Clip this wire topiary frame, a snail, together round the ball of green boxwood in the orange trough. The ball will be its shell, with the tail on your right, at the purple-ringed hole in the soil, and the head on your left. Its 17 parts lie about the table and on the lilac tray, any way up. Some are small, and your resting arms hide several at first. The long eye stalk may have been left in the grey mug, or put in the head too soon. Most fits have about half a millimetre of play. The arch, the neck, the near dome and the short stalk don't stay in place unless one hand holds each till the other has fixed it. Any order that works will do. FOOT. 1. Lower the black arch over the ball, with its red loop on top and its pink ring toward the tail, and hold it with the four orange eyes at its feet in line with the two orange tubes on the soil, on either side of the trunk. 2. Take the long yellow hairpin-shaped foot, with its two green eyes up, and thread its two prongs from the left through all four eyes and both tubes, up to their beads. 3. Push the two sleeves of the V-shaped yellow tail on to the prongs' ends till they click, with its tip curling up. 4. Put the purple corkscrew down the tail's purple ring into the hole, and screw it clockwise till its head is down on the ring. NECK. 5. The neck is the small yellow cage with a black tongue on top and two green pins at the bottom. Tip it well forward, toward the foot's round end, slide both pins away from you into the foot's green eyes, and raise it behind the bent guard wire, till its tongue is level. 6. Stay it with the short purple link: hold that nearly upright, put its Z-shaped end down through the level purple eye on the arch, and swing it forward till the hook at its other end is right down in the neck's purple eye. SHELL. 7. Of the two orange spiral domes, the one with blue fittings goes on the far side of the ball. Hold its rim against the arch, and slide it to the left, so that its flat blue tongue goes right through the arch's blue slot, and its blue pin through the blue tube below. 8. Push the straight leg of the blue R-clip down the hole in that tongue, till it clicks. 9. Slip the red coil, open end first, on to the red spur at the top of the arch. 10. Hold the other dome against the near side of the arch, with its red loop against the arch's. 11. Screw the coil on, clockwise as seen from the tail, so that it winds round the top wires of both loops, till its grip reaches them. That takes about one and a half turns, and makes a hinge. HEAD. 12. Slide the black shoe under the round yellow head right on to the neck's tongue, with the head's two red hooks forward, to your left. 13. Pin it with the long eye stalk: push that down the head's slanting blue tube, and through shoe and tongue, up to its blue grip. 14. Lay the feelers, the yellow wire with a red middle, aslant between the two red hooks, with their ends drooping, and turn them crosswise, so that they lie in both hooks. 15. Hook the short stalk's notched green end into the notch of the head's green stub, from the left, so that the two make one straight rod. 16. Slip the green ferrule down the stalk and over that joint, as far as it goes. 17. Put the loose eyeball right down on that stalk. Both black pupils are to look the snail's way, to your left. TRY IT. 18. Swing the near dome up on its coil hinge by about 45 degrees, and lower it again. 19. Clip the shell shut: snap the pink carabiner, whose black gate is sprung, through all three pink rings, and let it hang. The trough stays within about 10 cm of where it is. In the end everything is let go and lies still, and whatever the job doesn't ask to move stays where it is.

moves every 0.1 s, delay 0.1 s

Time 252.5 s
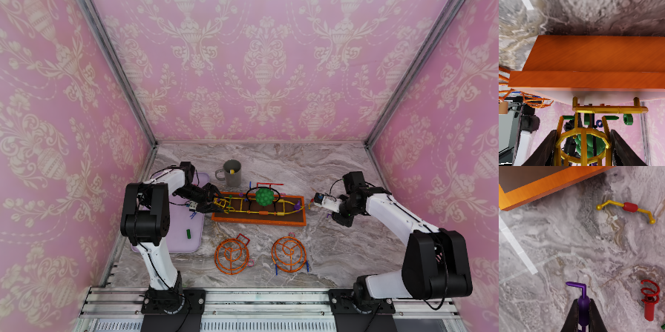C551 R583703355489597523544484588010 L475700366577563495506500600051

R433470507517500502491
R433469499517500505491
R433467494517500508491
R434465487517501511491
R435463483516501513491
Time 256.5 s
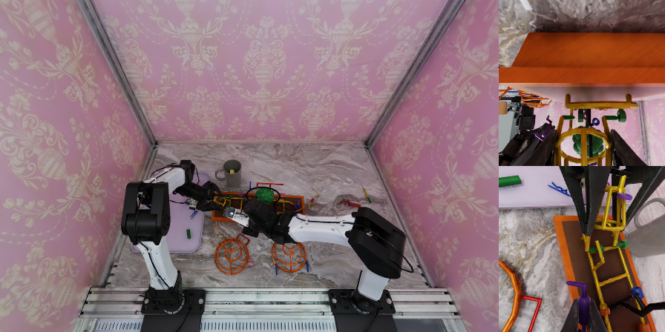C551 R492698353448568552532459586010 L475699368577563496506500600051

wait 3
L501500501
L502500502
L502500504
L501500505
L501500506500500499490
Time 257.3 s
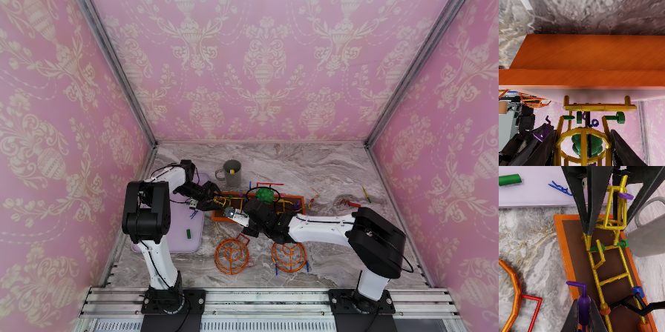C551 R493698353448568551532459586010 L475700369577563496506500600051

L501500506
L501500505
L501500503
hold
hold
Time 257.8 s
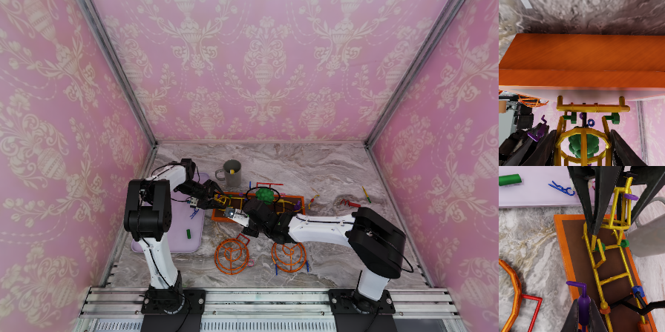C551 R493698353448568551532459586010 L475700370578563495506500600051

hold
L499500503
L498500506
L498500508
L499499509502501500490
L499500508
L499500508
L499500507
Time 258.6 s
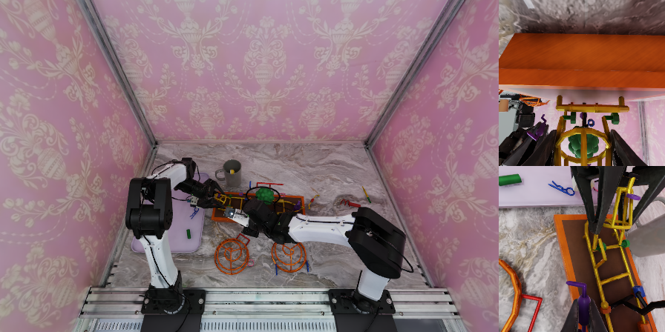C551 R493698353448568551532459586010 L475700371578562493507502600051

L499500507
L499500507
L499500507
L499500507
L499500507
L499499506
L499500506
L499499506
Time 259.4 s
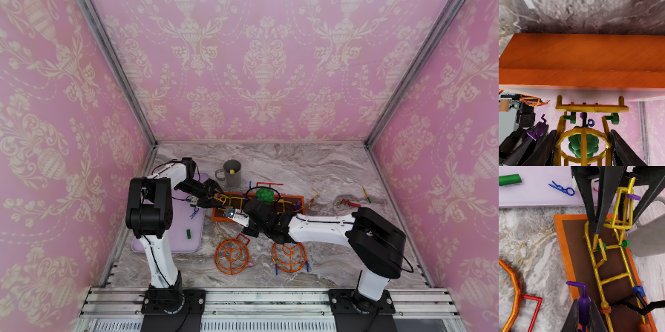C551 R493698353448568551532459586010 L475700371578562493508502600051

L499499503
L499499499
L500499498
L499499499
L499500499
L500500499
L499500499
L500499499
L500500499
L503500498
L505499497
L506500497
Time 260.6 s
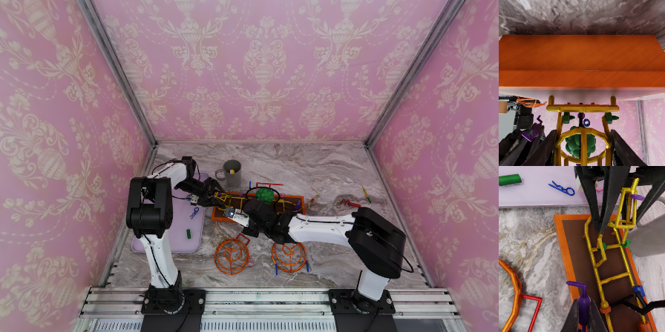C551 R493698353448568551532459586010 L475700373578563495507500600051

L508499497500500501490
L509499497
L510499497500500502490
L511499497
L509499497
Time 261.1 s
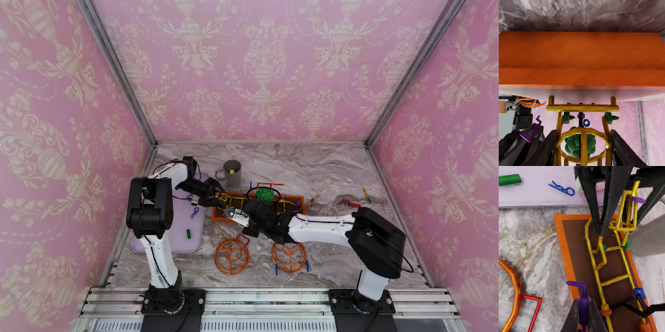C551 R493698353448568551532459586010 L476700372578563495507500600051

L508499497
L508499497
L507499497
L507499497
L507499497
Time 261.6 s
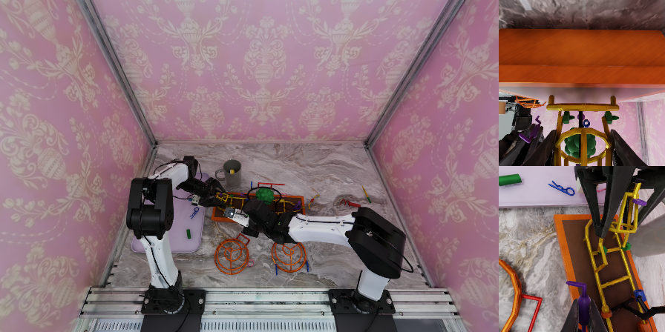C551 R493698353448568551532459586010 L477700372577564495506500600051

L505499498
L503499498
L503499498
L502499498
L502499499
